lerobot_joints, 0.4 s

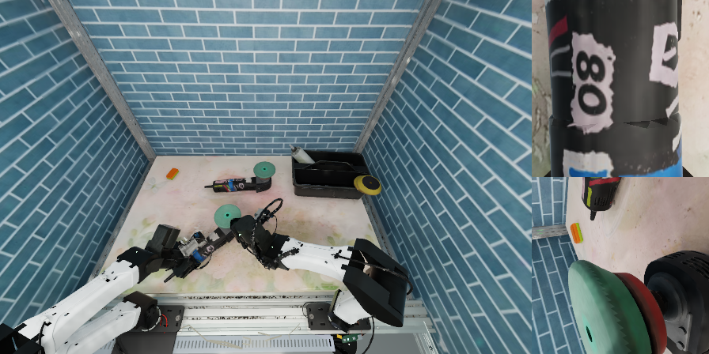R joints 58 90 47 12 14 98, 273 47 138, 65 57 -50, -37 -34 -86, 19. L joints -19 56 23 -34 12 26, 180 206 34, 29 -32 -90, -74 -68 1, 62. Camera -55 -56 798, 64 -2 -77, -1 -100 1
{"right_j1.pos": 58.1, "right_j2.pos": 90.2, "right_j3.pos": 47.2, "right_j4.pos": 12.0, "right_j5.pos": 14.5, "right_j6.pos": 97.7, "right_grip.pos": 21, "left_j1.pos": -18.9, "left_j2.pos": 56.1, "left_j3.pos": 23.1, "left_j4.pos": -34.0, "left_j5.pos": 11.9, "left_j6.pos": 25.6, "left_grip.pos": 67}

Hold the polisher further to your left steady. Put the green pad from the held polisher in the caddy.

{"right_j1.pos": 56.1, "right_j2.pos": 83.1, "right_j3.pos": 53.7, "right_j4.pos": -1.1, "right_j5.pos": 12.9, "right_j6.pos": 96.7, "right_grip.pos": 0, "left_j1.pos": -19.0, "left_j2.pos": 55.8, "left_j3.pos": 23.1, "left_j4.pos": -33.3, "left_j5.pos": 11.4, "left_j6.pos": 25.1, "left_grip.pos": 52}
